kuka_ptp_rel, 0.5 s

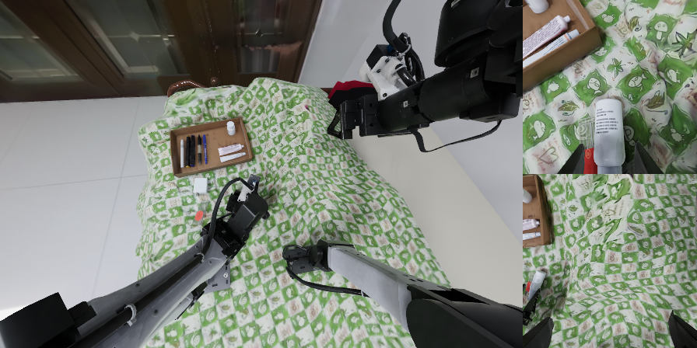R joints -13 78 99 -85 -6 -11, 278 -233 326, 46 1 -89, 0 -100 -1, 92. L joints -51 79 17 15 -27 -12, 245 11 51, 75 -19 -64, -39 -90 -18, 38. Camera 89 17 568, 39 -13 -91, -15 -99 7

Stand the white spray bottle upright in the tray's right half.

R: GRIP(91.8)
L: PTP_REL {A1 -0.22, A2 0.29, A3 -0.20, A4 0.40, A5 -0.33, A6 -0.24}
L: GRIP(37.5)
